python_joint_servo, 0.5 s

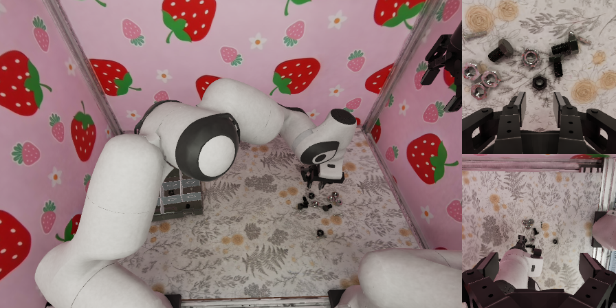R joints -4 -38 -6 -122 -4 84 35, 321 -385 519, 0 0 -100, -100 -1 0, 85. L joints -31 43 -27 -96 25 133 75, 394 -245 73, 0 0 -100, 16 99 0, 30. Camera -114 53 866, 64 0 -77, -2 -100 -2
right.servo_j([-0.069, -0.670, -0.108, -2.131, -0.070, 1.464, 0.610])
right.gripper.move(0.085)
left.servo_j([-0.537, 0.743, -0.474, -1.680, 0.432, 2.315, 1.315])
left.gripper.move(0.030)

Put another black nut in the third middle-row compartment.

left.servo_j([-0.563, 0.832, -0.441, -1.653, 0.476, 2.372, 1.325])
left.gripper.move(0.035)
